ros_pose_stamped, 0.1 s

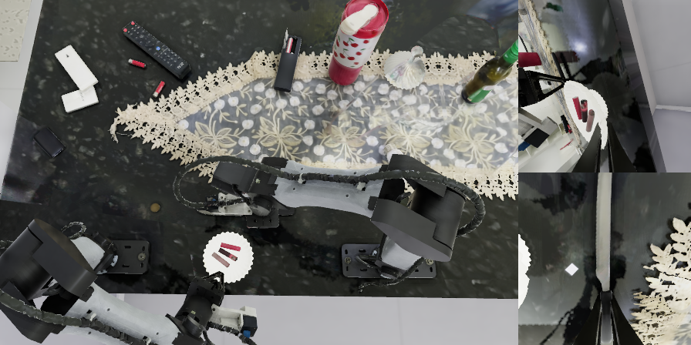R 105 -28 13, 0 8 -100, 100 4 0, 12. L -42 54 29, 63 -31 -71, -64 31 -70, 10. Camera -73 -24 886, 29 0 -96, 1 -100 1
right_pose: {position: {x: 0.1047, y: -0.0277, z: 0.0134}, orientation: {x: -0.693, y: -0.720, z: -0.028, w: 0.029}}
right_gripper: {position: 0.0122}
left_pose: {position: {x: -0.0425, y: 0.0540, z: 0.0288}, orientation: {x: -0.493, y: 0.783, z: -0.322, w: 0.200}}
left_gripper: {position: 0.0096}

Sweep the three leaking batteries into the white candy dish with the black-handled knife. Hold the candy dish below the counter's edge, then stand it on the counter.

right_gripper: {position: 0.0000}
left_pose: {position: {x: -0.0421, y: 0.0515, z: 0.0259}, orientation: {x: -0.492, y: 0.783, z: -0.327, w: 0.194}}
left_gripper: {position: 0.0000}
